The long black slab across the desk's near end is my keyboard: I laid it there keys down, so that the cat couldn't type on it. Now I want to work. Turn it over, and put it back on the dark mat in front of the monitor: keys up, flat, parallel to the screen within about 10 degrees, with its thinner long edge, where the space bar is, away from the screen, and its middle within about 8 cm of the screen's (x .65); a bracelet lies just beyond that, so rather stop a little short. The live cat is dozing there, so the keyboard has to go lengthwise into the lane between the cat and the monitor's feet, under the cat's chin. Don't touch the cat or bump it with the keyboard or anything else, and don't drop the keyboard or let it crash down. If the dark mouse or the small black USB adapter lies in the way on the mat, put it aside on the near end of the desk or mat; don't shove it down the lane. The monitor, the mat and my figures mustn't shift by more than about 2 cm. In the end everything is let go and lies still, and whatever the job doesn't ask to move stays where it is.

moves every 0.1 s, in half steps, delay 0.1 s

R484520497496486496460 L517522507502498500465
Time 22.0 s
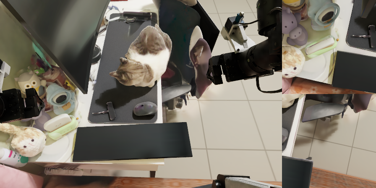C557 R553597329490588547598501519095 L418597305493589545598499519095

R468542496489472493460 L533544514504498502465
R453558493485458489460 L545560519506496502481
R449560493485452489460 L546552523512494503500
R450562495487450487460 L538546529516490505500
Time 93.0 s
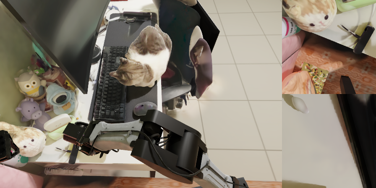C557 R459672315502585552538451578002 L403619283493598517594501534036

R475458510534542552500
R475458514532540556500
R473460514530538558500
R473460514530538560500
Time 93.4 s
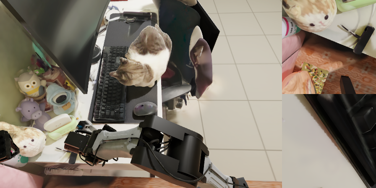C557 R459671315499577564559448563002 L403619283493598517594501534036

R471462512528536560500
R471462510528536560500
R473462510528536558500
R475464510528536558500
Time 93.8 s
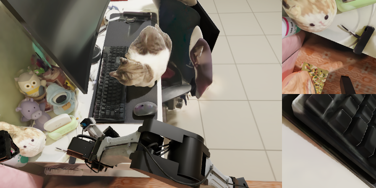C557 R459671317495568574577456546002 L403619283493598517594501534036

R477466510528536558500
R481474509528536556500
R485480509528536554500
R486488507528536552500
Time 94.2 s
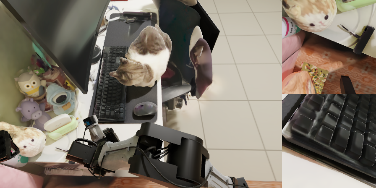C557 R457668318493557582592471528002 L403619283493598517594501534036

R490492507528536550500
R490490505529536550500
R490486505530538552500
R488482505523528543500
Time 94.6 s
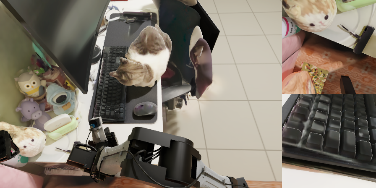C557 R457670319497546589599487510002 L403619283493598517594501534036

R484476503516518533500
R484472503512510523500
R484474501509506517500
R484476499509504513500
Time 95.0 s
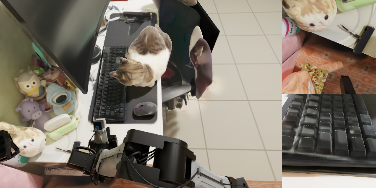C557 R457670319500541591600497502002 L403619283493598517594501534036

R484478499507504514500
R486482499507502510500
R490488499504502506500
R496496500
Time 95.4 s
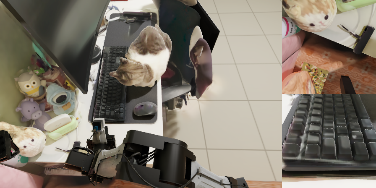C557 R455668319499538592600502500002 L403619283493598517594501534036

hold
R502504500
R504506500
R504506500
R502506498
R502506498
R502504500
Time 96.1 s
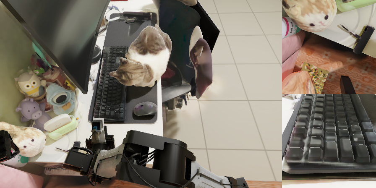C557 R454667319499537593600503499002 L403619283493598517594501534036

hold
hold
hold
R497500510500500500540
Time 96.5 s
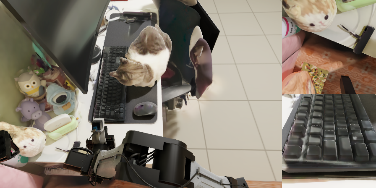C557 R455667319500537593600502499002 L403619283493598517594501534036

R495502520500500500540
R494504528498500502538
R494504530498500502519
R494502532498500502509
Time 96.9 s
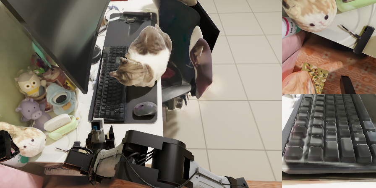C557 R454668320500537593600502499054 L403619283493598517594501534036

R492504529
R492504525
R492506523
R498508524496498500500
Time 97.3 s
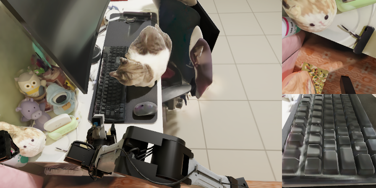C557 R454668324501536593600502498059 L403619283493598517594501534036

R506510524496500500500
R510512523496502498500
R512514523
R514520523494502498500
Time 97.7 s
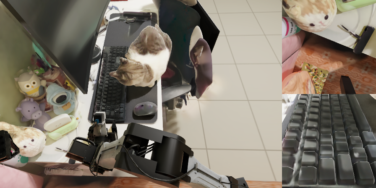C557 R456668327502537593600501497059 L403619283493598517594501534036

R518522523494502498500
R518522529494502498500
R518522533494502498500
R517522539494502498500
R517522545494502500500
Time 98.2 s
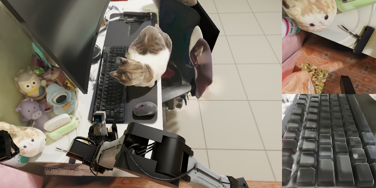C557 R456668327502537593600500497059 L403619283493598517594501534036

R519522549494504500500
R520524551494504500500
R522524553494504498500
R524522554494506498500
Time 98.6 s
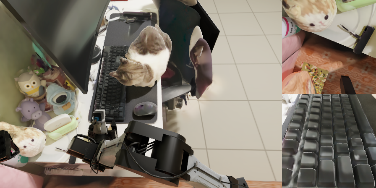C557 R455668329501537593600501498059 L403619283493598517594501534036

R526524556494506498500
R526524558494506498500
R528524558496506498500
R530524560496508496500
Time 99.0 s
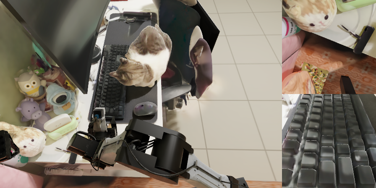C557 R454668331500537593600502499059 L403619283493598517594501534036

R530524560496506496500
R530526560494506496500
R530526560494506496500
R530528560494508496500
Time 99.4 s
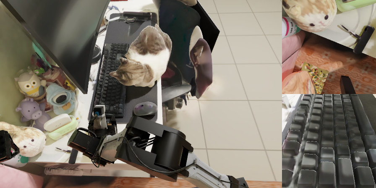C557 R454668334500537593600502499059 L403619283493598517594501534036

R530528560494508496500
R530528560494508496500
R500500500500500500500
R500500500
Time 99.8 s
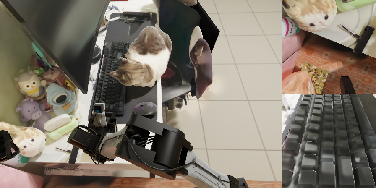C557 R454668336501537593600502499059 L403619283493598517594501534036

hold
R506502506
R503500490
R500498478498502500500
R498496470
R494492468
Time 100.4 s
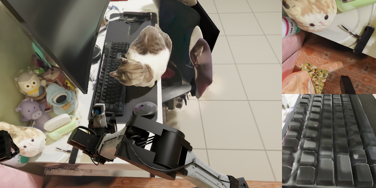C557 R454668335501537593600501498059 L403619283493598517594501534036

R494488474
R495492488500504504500
R492496499500506504500
R488500505498506504500
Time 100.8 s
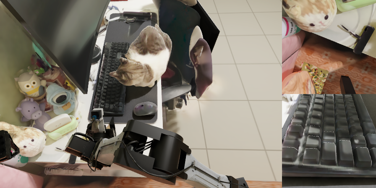C557 R453668330502538592600499498059 L403619283493598517594501534036

R490508505498504502500
R498514500
R502512500
R500506500
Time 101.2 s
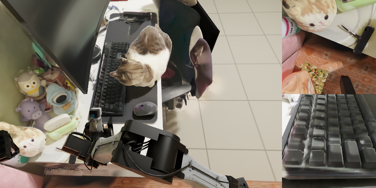C557 R451669330503539592600500497059 L403619283493598517594501534036

hold
R496498502
hold
hold
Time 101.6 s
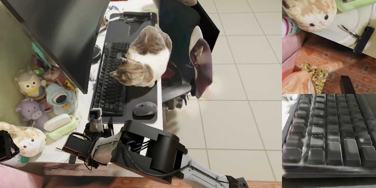C557 R452669330503539592600500496059 L403619283493598517594501534036

hold
R496502506500502502500
R493500513500502504500
R493500517
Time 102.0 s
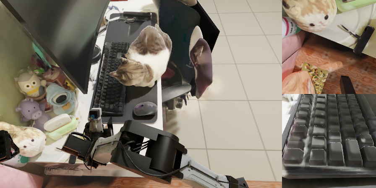C557 R451669331503539592600501496059 L403619283493598517594501534036

R499502520
R502502522
R502502526
R508504528
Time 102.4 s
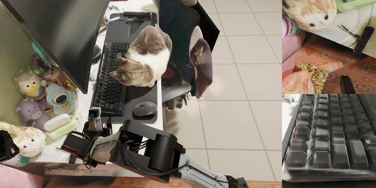C557 R450670331503538592600502496059 L403619283493598517594501534036

R512506525496502498500
R516510523
R520516523494502496500
R524522524494502494500
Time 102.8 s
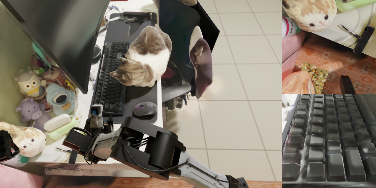C557 R451670335505538592600503494059 L403619283493598517594501534036

R530528528494504494500
R530526534494502494500
R533526538494502494500
R535526542494502494500
R537526546494502494500
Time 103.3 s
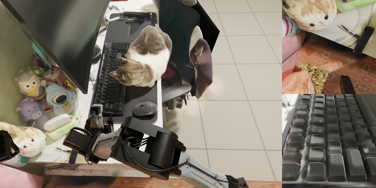C557 R451670335504538593600502494059 L403619283493598517594501534036

R539524549494502494500
R542524551494502494500
R546524553494502494500
R546524555492502495500
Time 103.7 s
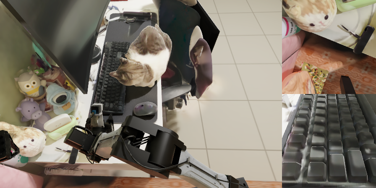C557 R451670336503537593600503496059 L403619283493598517594501534036

R546524557492502495500
R544524559490504495500
R542524559490506495500
R540524555492506495500
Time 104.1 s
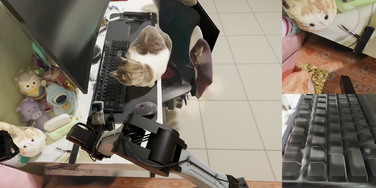C557 R451670339502537593600502497059 L403619283493598517594501534036

R538524556492506495500
R536526558492506495500
R534526558494508494500
R534526558494508496500
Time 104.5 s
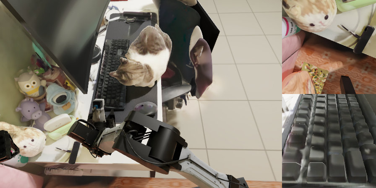C557 R452670341502538593600502497059 L403619283493598517594501534036

R534528556494508494500
R536528558494506494500
R538528554494506494500
R539528547494506494500
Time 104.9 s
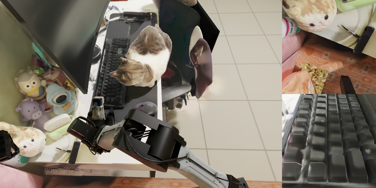C557 R451670344503537593600502496059 L403619283493598517594501534036

R537528546494506496500
R539528545494506496500
R537528546494506496500
R537528546494506496500
R537528546494506496500
R539528545494506496500
R542526551494506496500
R542526555494504496500
R542526559494506496500
R540526561496506496500
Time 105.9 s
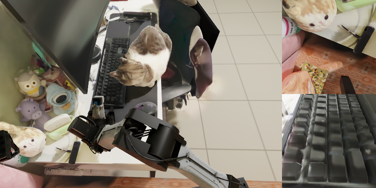C557 R451670345502537593600502497059 L403619283493598517594501534036

R540528559496506494500
R538528560496506494500
R538530560494508494500
R538530560494508494500
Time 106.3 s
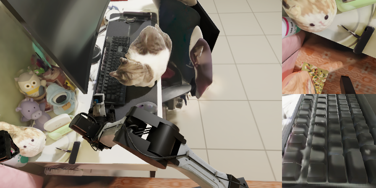C557 R451670348503537593600502497059 L403619283493598517594501534036

R538530560494508494500
R538530558494506494500
R538530558494506494500
R538530558494506494500
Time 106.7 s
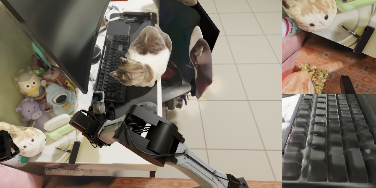C557 R451670350504536593600501496059 L403619283493598517594501534036

R538532560496506496500
R538532560496506496500
R540532559496506496500
R540532561494506496500
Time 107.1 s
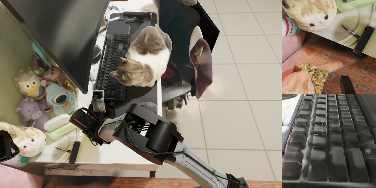C557 R451670353504535593600501495059 L403619283493598517594501534036

R540534561494506496500
R540534561494506496500
R542534555494506496500
R541534549494506494500
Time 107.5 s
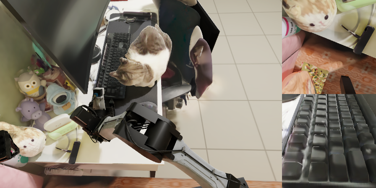C557 R451670355505535594600502494059 L403619283493598517594501534036

R543534545494506494500
R543534543492506495500
R543534541492506495500
R543534541492506495500
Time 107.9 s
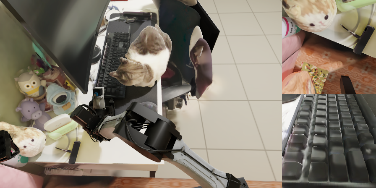C557 R450670356505534594600501494059 L403619283493598517594501534036

R543534541492506495500
R543534541492504495500
R543532547494506494500
R542530553494506494500
R542532557494506494500
R544532559494506494500
R544532559494506494500
R546534561496504494500
